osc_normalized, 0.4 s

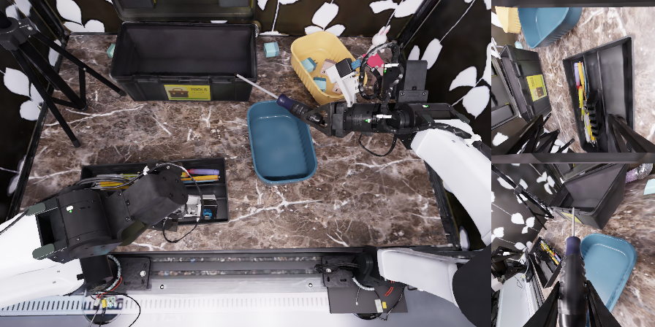R 319 -162 190, 33 79 -51, 56 -60 -57, 35. L 169 131 153, 57 -19 -80, -79 12 -60, 93. Camera 0 0 700, 38 -3 -93, -1 -100 3

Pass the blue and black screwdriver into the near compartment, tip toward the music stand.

[-0.156, 0.225, 0.006, 0.213, 0.259, 0.057, 1.00, 0.080, -0.197, 0.097, -0.078, -0.285, -0.085, -1.00]
